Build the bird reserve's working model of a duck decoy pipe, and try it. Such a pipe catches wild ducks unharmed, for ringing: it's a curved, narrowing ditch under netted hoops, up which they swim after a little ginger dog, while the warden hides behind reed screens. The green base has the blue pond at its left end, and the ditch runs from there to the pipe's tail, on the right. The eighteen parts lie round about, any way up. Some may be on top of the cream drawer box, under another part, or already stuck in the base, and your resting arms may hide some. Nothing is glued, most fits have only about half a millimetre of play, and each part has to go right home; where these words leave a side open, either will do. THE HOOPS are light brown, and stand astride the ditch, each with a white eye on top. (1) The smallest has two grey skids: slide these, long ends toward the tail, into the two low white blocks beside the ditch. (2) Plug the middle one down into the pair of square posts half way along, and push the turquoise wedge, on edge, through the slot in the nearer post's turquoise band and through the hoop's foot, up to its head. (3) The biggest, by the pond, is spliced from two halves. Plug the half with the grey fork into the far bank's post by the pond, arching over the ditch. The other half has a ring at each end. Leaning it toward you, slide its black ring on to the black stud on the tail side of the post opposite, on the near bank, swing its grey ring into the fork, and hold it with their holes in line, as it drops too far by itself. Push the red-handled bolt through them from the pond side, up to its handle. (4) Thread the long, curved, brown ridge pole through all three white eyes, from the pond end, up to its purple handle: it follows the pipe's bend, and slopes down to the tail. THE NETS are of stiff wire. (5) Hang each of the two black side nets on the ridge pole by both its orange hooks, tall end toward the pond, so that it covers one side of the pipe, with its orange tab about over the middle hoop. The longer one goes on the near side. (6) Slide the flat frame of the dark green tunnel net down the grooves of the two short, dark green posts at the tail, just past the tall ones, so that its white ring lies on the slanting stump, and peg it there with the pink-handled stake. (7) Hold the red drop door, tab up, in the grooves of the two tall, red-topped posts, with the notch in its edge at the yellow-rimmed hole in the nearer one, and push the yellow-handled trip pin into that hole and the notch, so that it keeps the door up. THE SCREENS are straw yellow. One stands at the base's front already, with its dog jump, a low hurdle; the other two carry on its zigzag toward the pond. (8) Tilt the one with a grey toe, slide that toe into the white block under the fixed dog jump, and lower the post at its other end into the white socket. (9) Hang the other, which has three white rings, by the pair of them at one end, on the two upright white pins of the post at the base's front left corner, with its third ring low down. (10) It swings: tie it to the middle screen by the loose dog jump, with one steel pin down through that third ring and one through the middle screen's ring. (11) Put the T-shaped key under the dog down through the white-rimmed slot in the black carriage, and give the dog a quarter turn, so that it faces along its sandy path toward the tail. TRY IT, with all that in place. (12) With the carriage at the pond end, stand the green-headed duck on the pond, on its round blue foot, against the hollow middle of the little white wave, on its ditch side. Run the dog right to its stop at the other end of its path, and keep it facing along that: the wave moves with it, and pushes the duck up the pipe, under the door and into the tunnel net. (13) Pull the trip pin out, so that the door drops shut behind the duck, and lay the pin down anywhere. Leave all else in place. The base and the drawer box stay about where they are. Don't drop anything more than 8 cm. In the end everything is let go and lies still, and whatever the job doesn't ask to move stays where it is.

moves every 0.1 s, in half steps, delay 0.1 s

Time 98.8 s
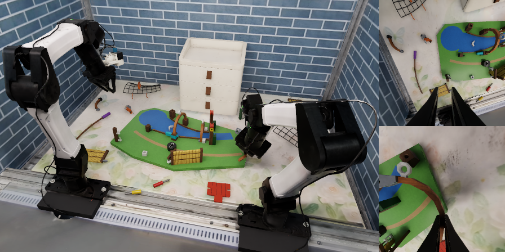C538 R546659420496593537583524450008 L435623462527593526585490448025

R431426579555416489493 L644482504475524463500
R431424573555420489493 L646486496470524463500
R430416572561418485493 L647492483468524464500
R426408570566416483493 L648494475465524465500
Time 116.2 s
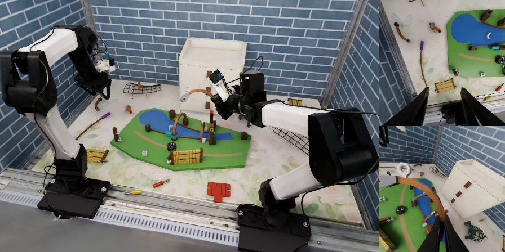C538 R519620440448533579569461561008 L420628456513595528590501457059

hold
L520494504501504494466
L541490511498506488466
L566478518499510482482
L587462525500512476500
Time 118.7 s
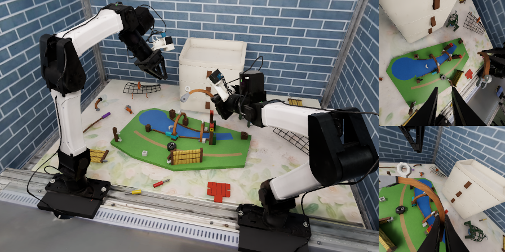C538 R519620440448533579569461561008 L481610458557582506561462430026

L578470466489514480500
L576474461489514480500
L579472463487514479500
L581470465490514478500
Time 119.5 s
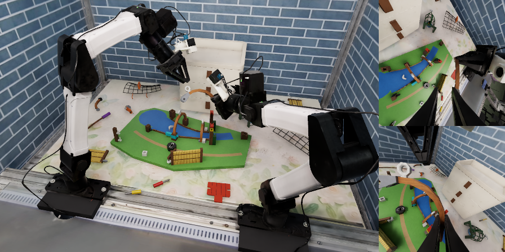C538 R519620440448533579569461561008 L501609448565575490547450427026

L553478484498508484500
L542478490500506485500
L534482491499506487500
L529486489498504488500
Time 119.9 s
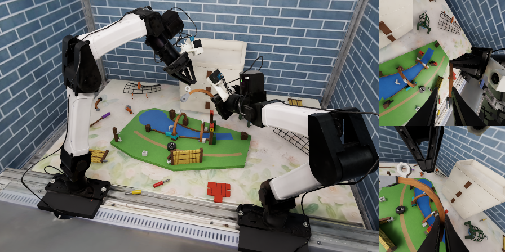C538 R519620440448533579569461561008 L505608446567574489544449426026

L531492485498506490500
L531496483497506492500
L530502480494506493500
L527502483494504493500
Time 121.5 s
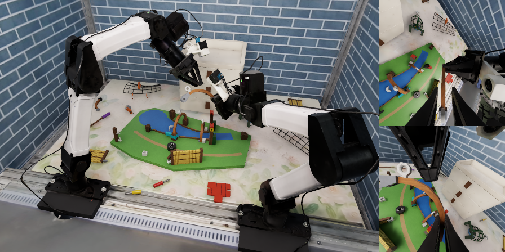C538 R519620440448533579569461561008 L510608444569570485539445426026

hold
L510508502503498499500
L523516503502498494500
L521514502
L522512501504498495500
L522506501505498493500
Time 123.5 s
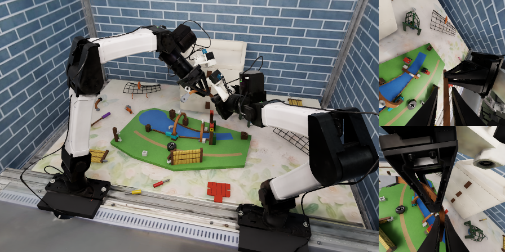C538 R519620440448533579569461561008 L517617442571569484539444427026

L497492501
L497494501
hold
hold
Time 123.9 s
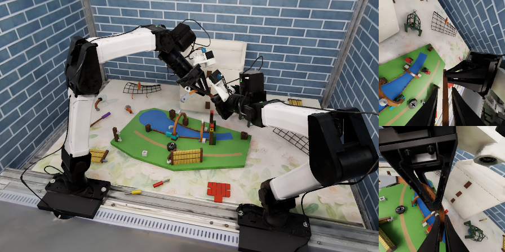C538 R519620440448533579569461561008 L516616442571569486539445426026

hold
L500500500500500500474
L500500500500500500474
L500500500500500500490
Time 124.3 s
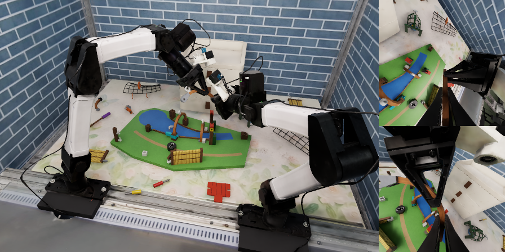C538 R519620440448533579569461561008 L516616442571569486539445426008

L500500500500500500492
L500500500500500500492
L500500500500500500492
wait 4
R500498500500500500517
R500498500500500500517
R500500500500500500514
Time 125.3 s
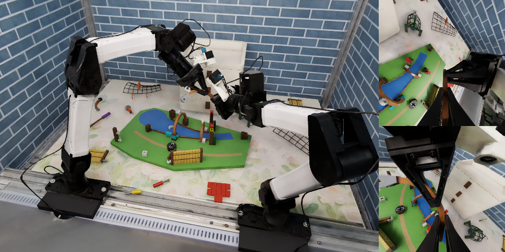C538 R519620440448533579569461561024 L516616442571569486539445426008

hold
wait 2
R508504486496500498500
R517508470493498497500
R538514453483502495500 L484510517502494512492
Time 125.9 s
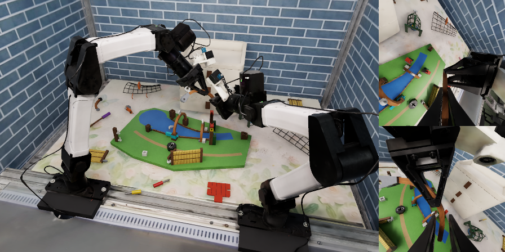C538 R519619439448532579569461561024 L516616442571569486539445426008

R557528440473508493500 L466522533506490522492
R587550459453524488500 L447512566514482534492
R606564481437538486500 L437504595519478541492
R622574494423548486500 L421514623523472547492
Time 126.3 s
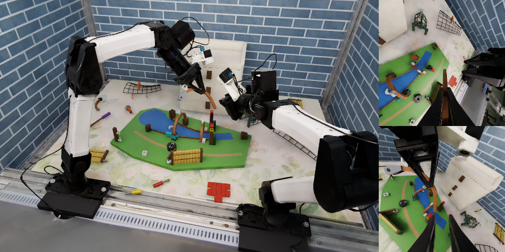C538 R531617435457542580575466557024 L512614448565576495548454425008

R629582488414554487500 L405538629521470553492
R633586464408556491500 L389562620516472559492
R632582446407558493500 L386568616515472561492
R627572422406558496500 L387572610515476557492
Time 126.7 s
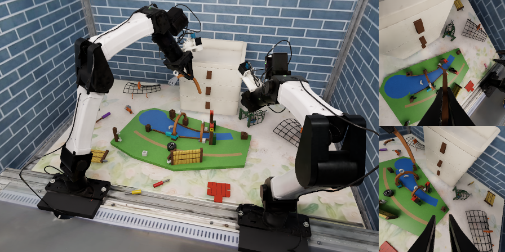C538 R551621437481569569588480543024 L499615469548586516567476429008

R620564404405558498500 L387574604516476553492
R607548398412554501500 L405582579510482543492
R592536398420550504500 L424588559505486535492
R566526413437538505500 L453588538500492526492
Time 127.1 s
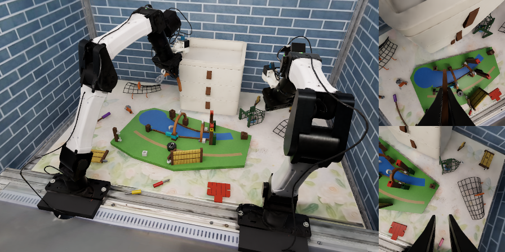C538 R567623431496588548597491524024 L486623481529592526576494435008

R546520428452528505500 L471572527502496516492
R522520444465516505500 L486552522504498506492
R508520457474510504500 L488544517
R499520467480506502500 L491530516504496500492
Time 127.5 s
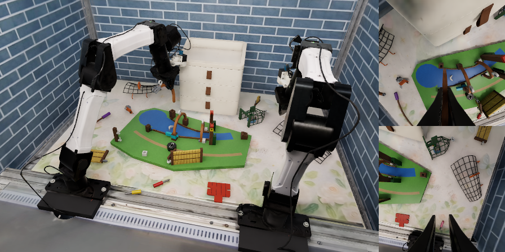C538 R575623425500595533599496511024 L482638482520595522577499436009

R499520471481504503500 L493518517507496499492
R500518474482504501500 L495518517507496499492
R500518476484502502500 L494524515504496500492
R500514480487502501500 L492528509
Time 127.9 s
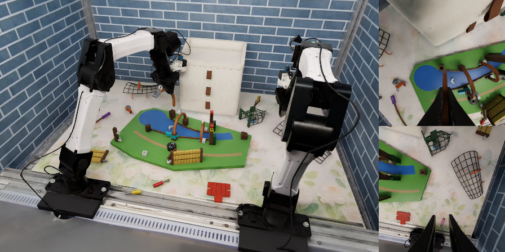C538 R575624424500596529599497510024 L482642483520595524577500436009

R501510487491502500500 L489530506501498503492
R501506492 L489518506
R500502496 L490504509
L492496509
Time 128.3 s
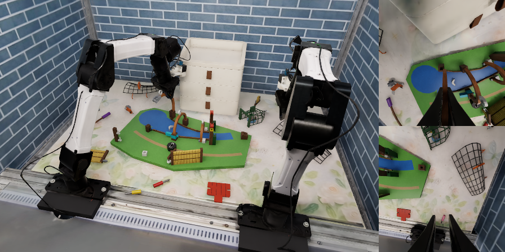C538 R575625422500597525600497509024 L482646483520595523577500436009

L491498507
L489498506
L489498504
L489498504
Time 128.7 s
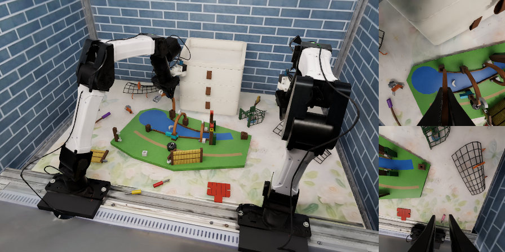C538 R575625422500597524600498509024 L481646483520595524577500436009

L490500502
L493500501
hold
hold
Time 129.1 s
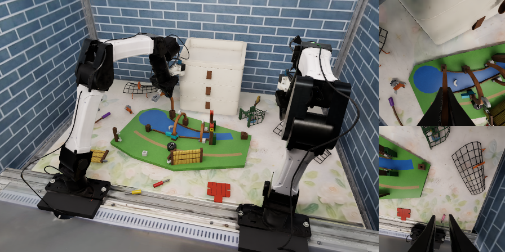C538 R575625422500597524600498509024 L480646484519595525578501437009

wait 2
L500504500
L499506502500498500492
L497510501
L497512503501496498492
L497512503
L500506504
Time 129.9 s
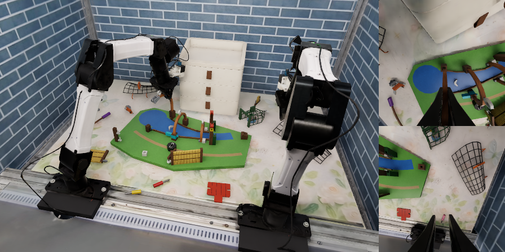C538 R575625422500597525600497509024 L479647483519595524578501437009

L502506505
L502508505500498500492
L502508505
L502508505
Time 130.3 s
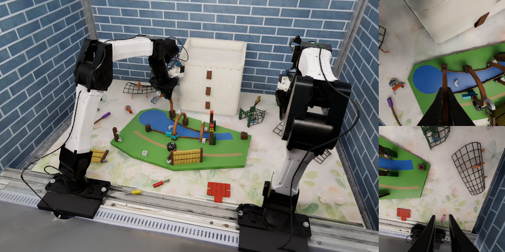C538 R575625422500597525600497509024 L479647483519595525578501437009

L502508505
L500508504
L502508505
L502508505
L501508503
L502508501
L500508500
L500508500
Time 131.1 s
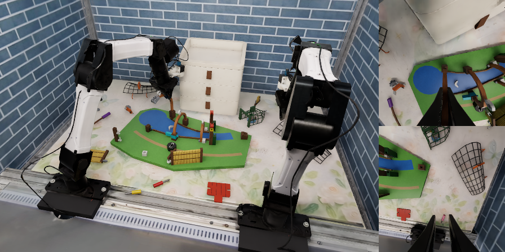C538 R575625422500597525600497509024 L480647484519595526578501438009

L500508500
L500508500
L500506500
hold
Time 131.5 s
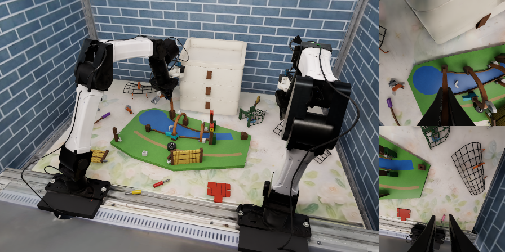C538 R575625422500597525600497509024 L480648484519595525578501438009

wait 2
L500506500
L500512500
L500514500
L500520500
L500524500
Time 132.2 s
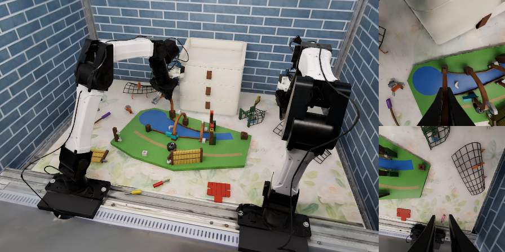C538 R575625422500597525600497509024 L480649484519595525578501438009

L500524500
L500526500
L500524500
L500522500
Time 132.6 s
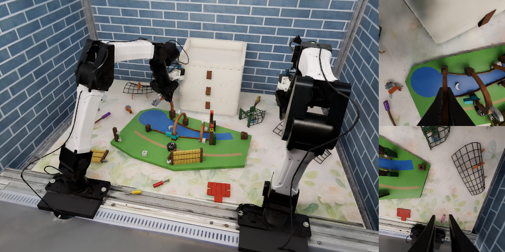C538 R575625422500597525600497509024 L480652484519595525578501438009

L500522500
L500524500
L500522500
L497522497
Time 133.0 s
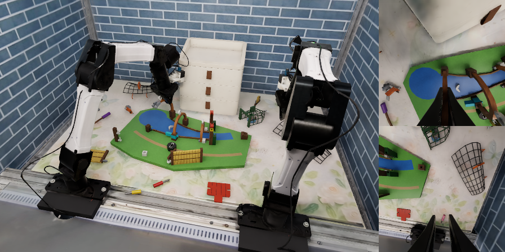C538 R575625422500597525600497509024 L480654484519595525578501438009

L496522494497500501492
L496518494
L496512494
L494510493
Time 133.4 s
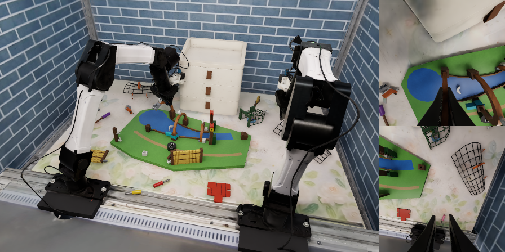C538 R575625422500597525600497509024 L480656484519595525578501438009

L494510493
L496510494
L494510493
L494510493
L496510494
L496510494
L496510494497500503514
L494510493497500503509
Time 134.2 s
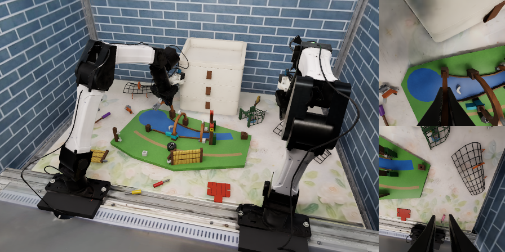C538 R575625422500597525600497509024 L480656484519595525578501438010

L496510494497500503507
L499504497
hold
hold
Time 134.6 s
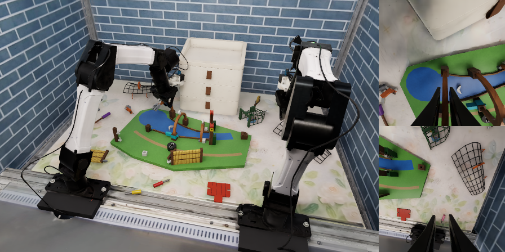C538 R575625422500597525600497509024 L479657483518595524578501438018

hold
L498484495
L495468491
L489448484497500501500
L486428481
L488402493504500495511
L486382503511498490511
